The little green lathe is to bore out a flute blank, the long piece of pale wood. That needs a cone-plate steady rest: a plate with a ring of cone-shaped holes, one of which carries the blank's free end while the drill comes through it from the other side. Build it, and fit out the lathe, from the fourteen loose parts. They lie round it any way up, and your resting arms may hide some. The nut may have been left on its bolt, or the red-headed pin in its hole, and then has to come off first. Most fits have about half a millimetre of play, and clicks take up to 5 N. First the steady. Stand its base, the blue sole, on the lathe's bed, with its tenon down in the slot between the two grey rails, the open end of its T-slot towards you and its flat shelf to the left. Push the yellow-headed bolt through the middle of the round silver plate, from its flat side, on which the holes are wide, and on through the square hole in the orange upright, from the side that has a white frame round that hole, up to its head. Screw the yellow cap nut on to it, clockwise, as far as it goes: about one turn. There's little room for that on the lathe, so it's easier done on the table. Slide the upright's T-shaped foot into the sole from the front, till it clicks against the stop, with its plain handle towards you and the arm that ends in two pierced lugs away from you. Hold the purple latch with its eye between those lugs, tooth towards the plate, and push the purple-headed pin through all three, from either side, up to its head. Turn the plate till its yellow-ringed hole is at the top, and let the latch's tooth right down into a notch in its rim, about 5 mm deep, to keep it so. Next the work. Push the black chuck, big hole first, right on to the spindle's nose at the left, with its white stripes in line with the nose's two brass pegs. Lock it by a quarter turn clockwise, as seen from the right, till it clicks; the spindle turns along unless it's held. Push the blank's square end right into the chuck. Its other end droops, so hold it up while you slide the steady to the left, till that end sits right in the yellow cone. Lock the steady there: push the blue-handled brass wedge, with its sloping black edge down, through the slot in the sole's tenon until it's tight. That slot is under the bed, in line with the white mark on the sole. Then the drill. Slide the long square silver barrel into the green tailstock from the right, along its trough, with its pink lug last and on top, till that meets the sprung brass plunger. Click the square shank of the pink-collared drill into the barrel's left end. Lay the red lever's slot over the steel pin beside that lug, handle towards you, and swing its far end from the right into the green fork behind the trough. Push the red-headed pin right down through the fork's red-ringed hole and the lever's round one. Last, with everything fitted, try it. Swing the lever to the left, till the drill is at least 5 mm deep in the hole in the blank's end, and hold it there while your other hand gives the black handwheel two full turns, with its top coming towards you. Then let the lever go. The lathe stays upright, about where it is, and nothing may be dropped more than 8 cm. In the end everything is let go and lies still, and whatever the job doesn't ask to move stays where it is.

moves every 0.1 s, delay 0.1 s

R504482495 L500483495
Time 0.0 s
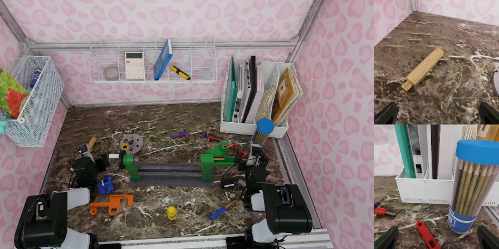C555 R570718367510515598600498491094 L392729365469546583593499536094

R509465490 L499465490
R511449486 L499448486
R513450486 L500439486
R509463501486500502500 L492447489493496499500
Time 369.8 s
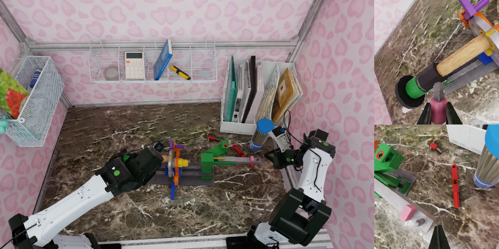C555 R580702349449575543583530547000 L460690339494576565572549450018

R504520492499507504500 L546482500508523503490
R505509499501505502500 L549483500508525503490
R507498506504503500500 L549485501508525503490
R505497505504502500500 L550487500507526502490
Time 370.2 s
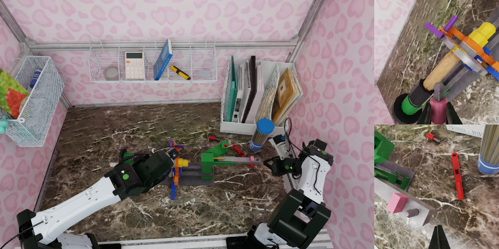C555 R580708345449575543585535540000 L472689338504574568555555437018

R504497504503502500500 L550489501507526502490
R503497503 L550491503507527501490
R502498502 L547494506508527501490
R501498501 L546497508508528501490
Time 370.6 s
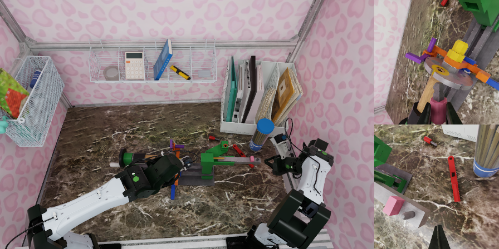C555 R581708346450574545585533540000 L484691338515572567534560428018

L540504511509527501490
L534511512508525501490
L527511511507521500490
L521506513507516498490
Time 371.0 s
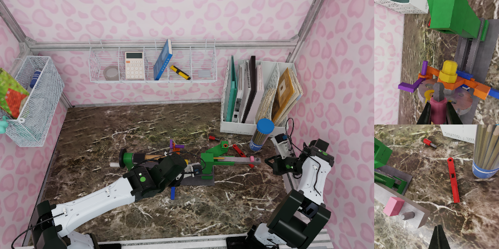C555 R581707346450573546585534540000 L493696340528571565512565425018

L518501513506513497490
L516499512506510496490
L514499511505509496490
L512499510504507496490
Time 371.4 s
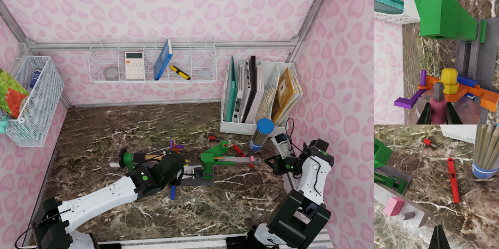C555 R581707346450573546585534540000 L495700343534569564502568426018

L511499509504506496490
L510499509504506496490
L510500509503506497490
L509497508503505497490
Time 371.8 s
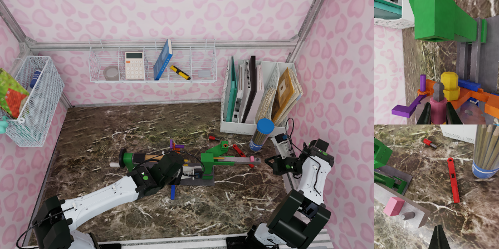C555 R581707346450573546585534540000 L496703344536568564498569428018

L509494507503503496490
L508492505502503495490
L507492504502502495490
L507493504502502496490
